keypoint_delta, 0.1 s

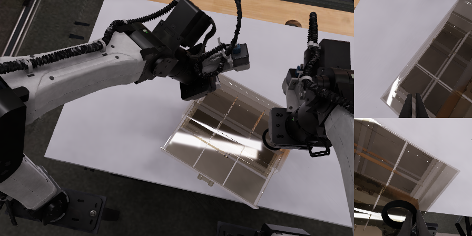R 214 579 163, 0 100 5, 100 0 -6, 6. L 84 591 289, 62 78 7, 10 1 -100, 5. Camera 709, 0 94 34, 100 0 0

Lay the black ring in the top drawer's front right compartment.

R491449480506499509494499509 L495507499491507493489508501
